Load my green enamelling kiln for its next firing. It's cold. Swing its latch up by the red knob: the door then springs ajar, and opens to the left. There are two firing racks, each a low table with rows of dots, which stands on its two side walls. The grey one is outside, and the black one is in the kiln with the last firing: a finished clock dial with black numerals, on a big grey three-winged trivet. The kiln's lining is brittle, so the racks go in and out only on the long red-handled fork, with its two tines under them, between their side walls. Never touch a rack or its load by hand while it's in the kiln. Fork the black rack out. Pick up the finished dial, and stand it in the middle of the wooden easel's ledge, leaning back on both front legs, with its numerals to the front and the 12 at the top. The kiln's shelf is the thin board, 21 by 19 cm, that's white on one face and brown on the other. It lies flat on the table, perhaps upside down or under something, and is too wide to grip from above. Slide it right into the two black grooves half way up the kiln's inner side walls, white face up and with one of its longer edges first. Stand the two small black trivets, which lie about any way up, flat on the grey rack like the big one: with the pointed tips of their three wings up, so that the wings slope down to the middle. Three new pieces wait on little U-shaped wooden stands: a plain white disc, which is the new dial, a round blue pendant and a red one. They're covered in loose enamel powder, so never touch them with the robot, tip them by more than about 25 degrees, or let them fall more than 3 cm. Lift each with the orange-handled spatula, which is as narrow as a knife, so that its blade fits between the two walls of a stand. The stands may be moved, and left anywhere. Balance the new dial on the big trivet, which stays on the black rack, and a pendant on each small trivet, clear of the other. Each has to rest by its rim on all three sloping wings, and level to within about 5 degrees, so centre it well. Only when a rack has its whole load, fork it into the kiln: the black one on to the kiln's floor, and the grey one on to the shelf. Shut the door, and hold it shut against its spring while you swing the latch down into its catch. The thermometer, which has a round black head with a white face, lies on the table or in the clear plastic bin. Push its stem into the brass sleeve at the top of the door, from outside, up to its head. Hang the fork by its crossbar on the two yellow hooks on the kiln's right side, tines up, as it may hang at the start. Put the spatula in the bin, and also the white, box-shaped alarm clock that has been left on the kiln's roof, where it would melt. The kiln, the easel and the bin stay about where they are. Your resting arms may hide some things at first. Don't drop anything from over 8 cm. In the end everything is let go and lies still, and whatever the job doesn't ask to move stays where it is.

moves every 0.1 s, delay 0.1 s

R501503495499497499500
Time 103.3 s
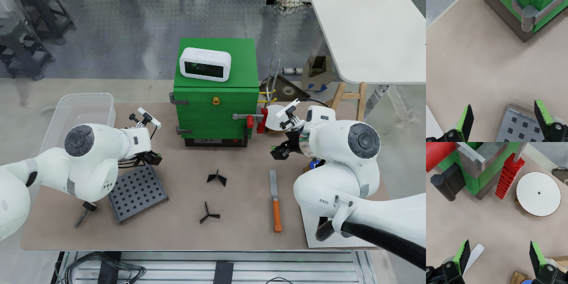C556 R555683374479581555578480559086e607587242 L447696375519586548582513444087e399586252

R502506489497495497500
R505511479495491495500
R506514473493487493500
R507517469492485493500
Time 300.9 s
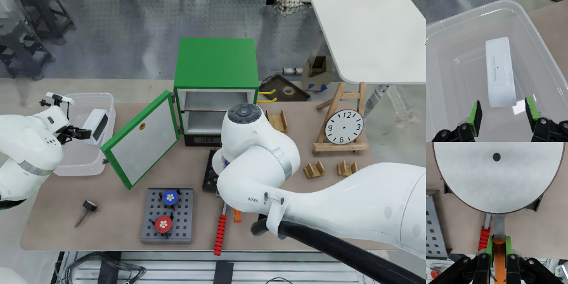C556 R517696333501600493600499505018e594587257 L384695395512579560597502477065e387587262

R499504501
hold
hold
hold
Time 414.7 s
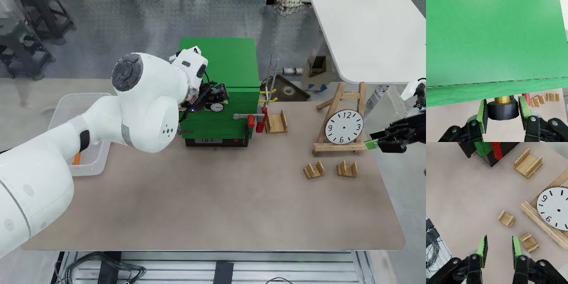C556 R606655355449581529565514574039e630598217 L504648384544576548587450500056e414587255

hold
hold
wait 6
L497495496
L494489492
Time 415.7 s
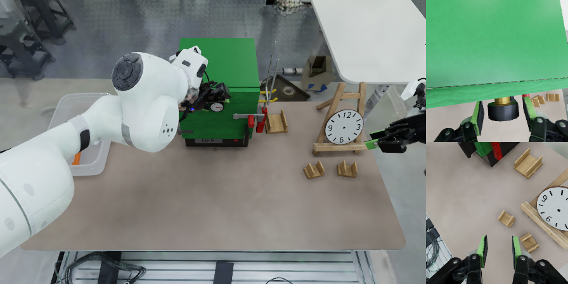C556 R606655355449581529565514574039e630598217 L504648384544576548587450500060e414587253

L490482486
L489480483
L492486483
L495492485
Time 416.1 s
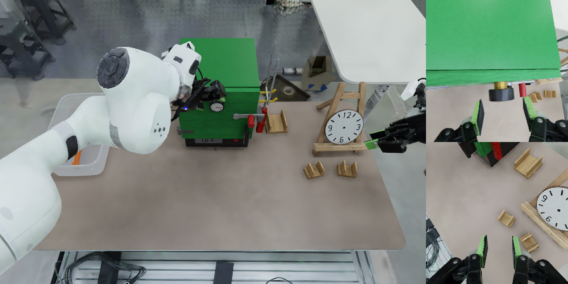C556 R606655355449581529565514574039e630598217 L500640377544576548587450500060e414588245

L498497488
L497496491
L498497494
L499497494
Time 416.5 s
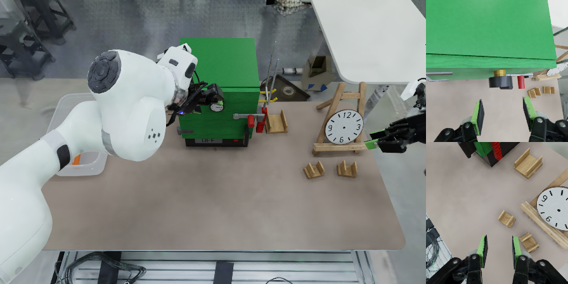C556 R606655355449581529565514574039e630598217 L499639373544576548587450500060e413588240

L499498494
L499497493
L498497493
L499498494
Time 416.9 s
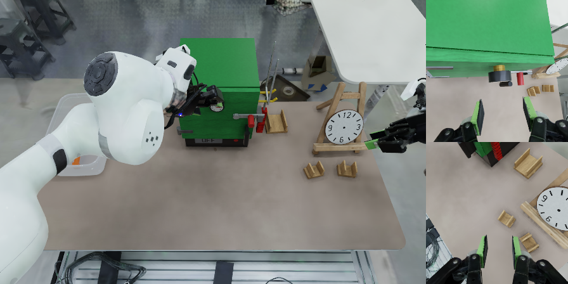C556 R606655355449581529565514574039e630598217 L499638371544576548587450500060e413589237

L499499497
hold
hold
hold
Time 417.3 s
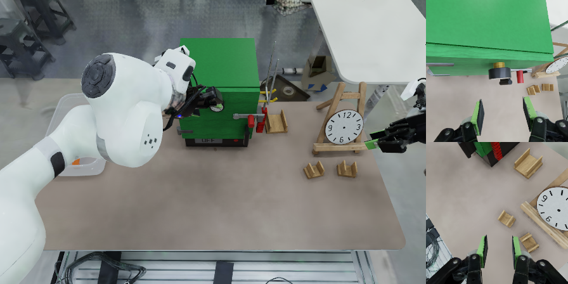C556 R606655355449581529565514574039e630598217 L498638370544576548587450500060e413589236

hold
hold
hold
hold
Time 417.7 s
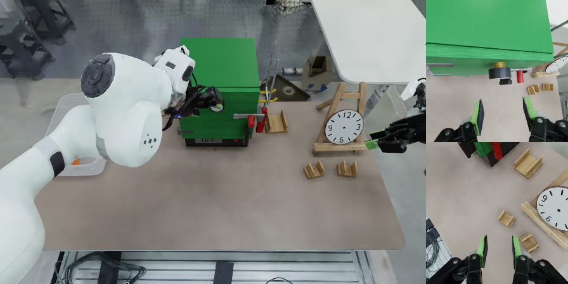C556 R606655355449581529565514574039e630598217 L498638370544576548587450500060e412589236

hold
hold
hold
hold
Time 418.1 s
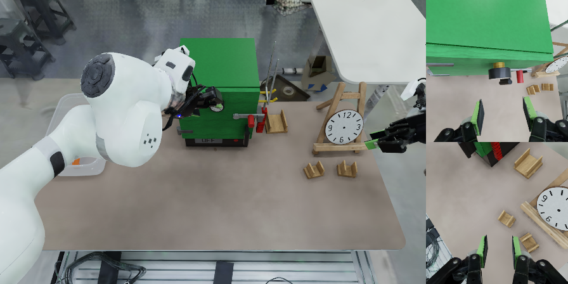C556 R606655355449581529565514574039e630598217 L498638370544576548587450500060e412589236

hold
hold
hold
hold
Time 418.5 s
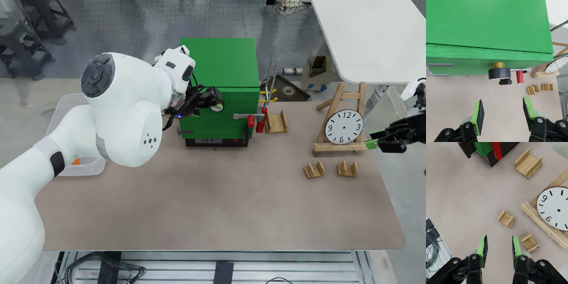C556 R606655355449581529565514574039e630598217 L498638370544576548587450500060e412589236

hold
hold
hold
hold
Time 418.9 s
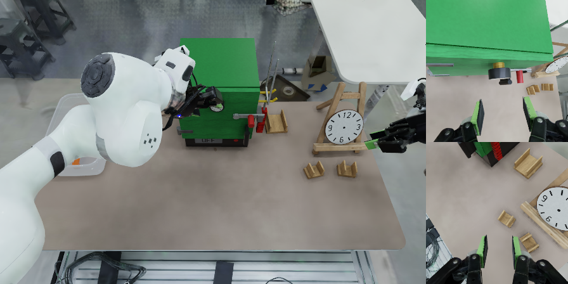C556 R606655355449581529565514574039e630598217 L498638370544576548587450500060e412589236

done
